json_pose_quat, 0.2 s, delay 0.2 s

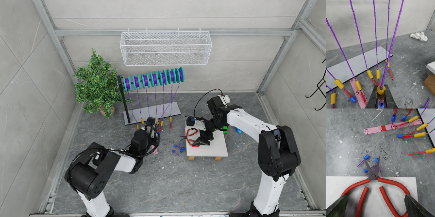R 356 -84 103, 0 62 -79, 100 -1 0, 84. L 396 97 122, 88 -40 -25, -41 -91 1, 11. Camera -120 71 895, 64 -1 -77, -1 -100 0
{"right": {"position": [0.356, -0.084, 0.103], "rotation": [0.231, -0.673, -0.664, -0.231], "gripper": 0.084}, "left": {"position": [0.396, 0.097, 0.122], "rotation": [0.130, 0.775, -0.164, 0.596], "gripper": 0.011}}

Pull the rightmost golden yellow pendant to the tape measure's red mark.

{"right": {"position": [0.355, -0.085, 0.103], "rotation": [0.232, -0.673, -0.663, -0.230]}, "left": {"position": [0.379, 0.120, 0.115], "rotation": [0.114, 0.780, -0.142, 0.599], "gripper": 0.007}}
